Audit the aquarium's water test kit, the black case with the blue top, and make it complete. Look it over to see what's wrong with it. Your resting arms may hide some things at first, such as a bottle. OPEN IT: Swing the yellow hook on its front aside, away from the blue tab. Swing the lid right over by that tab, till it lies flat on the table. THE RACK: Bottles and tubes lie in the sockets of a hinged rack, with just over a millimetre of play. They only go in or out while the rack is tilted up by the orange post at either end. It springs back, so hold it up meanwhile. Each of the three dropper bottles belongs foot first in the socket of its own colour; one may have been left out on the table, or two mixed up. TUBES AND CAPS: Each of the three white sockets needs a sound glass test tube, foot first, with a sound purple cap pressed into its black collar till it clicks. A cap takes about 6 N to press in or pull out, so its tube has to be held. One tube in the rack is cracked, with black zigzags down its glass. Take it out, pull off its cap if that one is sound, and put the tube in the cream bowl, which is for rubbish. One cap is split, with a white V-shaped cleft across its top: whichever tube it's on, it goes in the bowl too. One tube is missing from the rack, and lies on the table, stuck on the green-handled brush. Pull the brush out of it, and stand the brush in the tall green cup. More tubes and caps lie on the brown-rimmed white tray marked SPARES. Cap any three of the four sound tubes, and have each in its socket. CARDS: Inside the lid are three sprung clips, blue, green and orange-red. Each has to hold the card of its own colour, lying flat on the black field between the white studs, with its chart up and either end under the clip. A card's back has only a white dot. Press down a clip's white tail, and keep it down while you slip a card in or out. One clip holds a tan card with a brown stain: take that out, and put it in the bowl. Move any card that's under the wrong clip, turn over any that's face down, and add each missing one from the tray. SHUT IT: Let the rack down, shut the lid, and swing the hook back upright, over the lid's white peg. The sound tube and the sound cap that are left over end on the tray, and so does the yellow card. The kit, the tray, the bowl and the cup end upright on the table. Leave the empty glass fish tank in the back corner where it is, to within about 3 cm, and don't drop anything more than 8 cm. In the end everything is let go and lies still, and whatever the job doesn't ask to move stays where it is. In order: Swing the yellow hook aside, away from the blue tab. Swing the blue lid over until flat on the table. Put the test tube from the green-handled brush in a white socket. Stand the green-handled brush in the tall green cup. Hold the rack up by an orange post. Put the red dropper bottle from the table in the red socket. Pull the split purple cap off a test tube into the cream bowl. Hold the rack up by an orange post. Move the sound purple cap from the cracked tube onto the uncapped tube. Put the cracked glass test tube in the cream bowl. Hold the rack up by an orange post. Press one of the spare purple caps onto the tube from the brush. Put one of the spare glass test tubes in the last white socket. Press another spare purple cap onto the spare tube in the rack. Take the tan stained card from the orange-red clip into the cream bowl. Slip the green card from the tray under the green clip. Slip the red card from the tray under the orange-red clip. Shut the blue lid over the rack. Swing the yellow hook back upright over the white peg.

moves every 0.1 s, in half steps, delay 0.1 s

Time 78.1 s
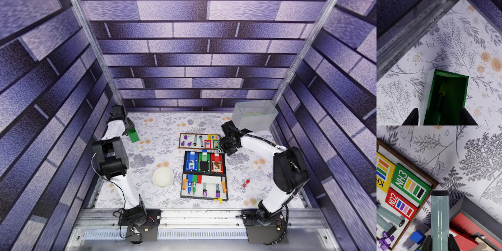C550 R554701375486594530546533418016 L403690409478581554574478563044

L500488500
L500490500
L500496500
L503482495
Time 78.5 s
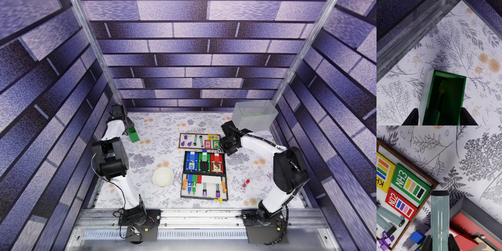C550 R554701375486594530546533418016 L403689409478581555574477563044

L505466489
L505468491
L504470497
L500480504
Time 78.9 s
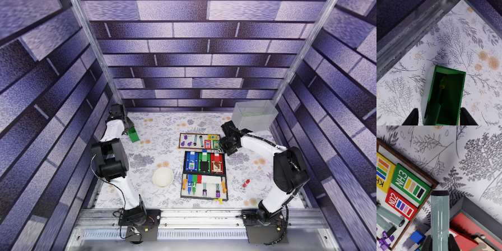C550 R554701375486594530546533418016 L403686407478581554574477564044

L500490504
L499492506
L499492506
L499492506
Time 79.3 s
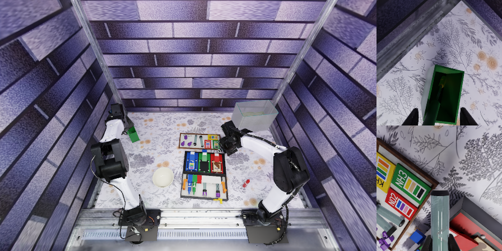C550 R554701375486594530546533418016 L403685407478581554574477564044

L500498504
hold
hold
L498504499
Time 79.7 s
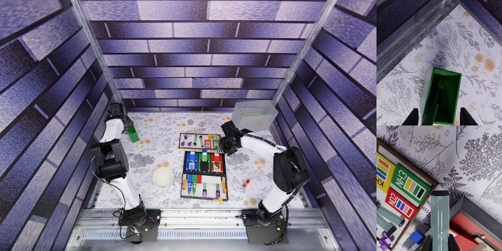C550 R554701375486594530546533418016 L403684408478581555574477563044

L498504499
L500504500
L500504500
L500504500
L498504499
hold
L508476488498502499500
L518448473498506499500
L538442457496516503500
L555444441497526505500
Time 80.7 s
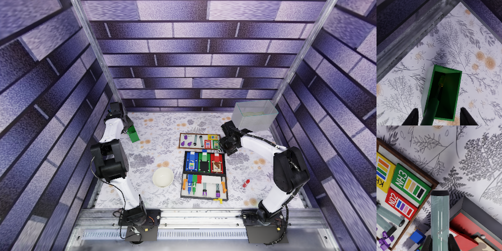C550 R554701375486594530546533418016 L404681405479582553574478563044

L566454437496532507500
L576482431491538504500
L577504429487540504500
L573516432485538503500
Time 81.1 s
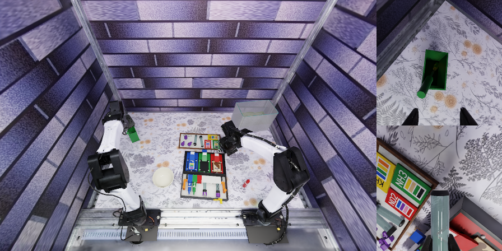C550 R554701375486594530546533418016 L413673397484581557584481552044

L574514430487538504500
L576508431488540505500
L570508433490538506500
L571510431490538506500
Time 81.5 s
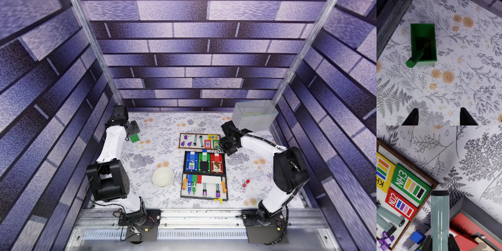C550 R554701375486594530546533418016 L423673388490583554591485539044

L571514431488540505500
L570518433488538505500
L571520431488538505492
L570522428488538505492
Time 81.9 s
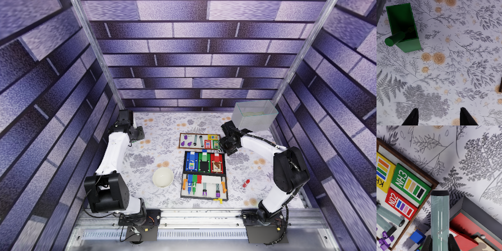C550 R554701375486594530546533418016 L433673379497585553597490522043

L567524431487536504495
L568526429487538504500
L569530427486538506500
L566532428487536504500
